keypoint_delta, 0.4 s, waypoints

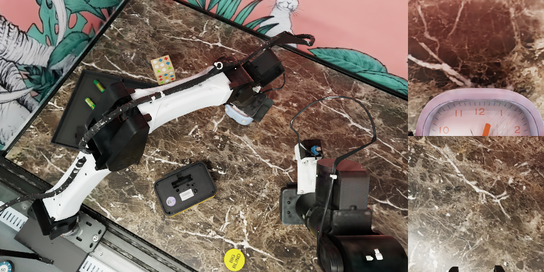R 186 569 85, -2 88 48, 100 0 3, 26. L 121 704 351, 23 93 30, 79 0 -61, 95. Camera 753, 0 94 33, 100 0 0

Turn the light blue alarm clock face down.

R500500500495500500504500501 L501506500500502496493501501
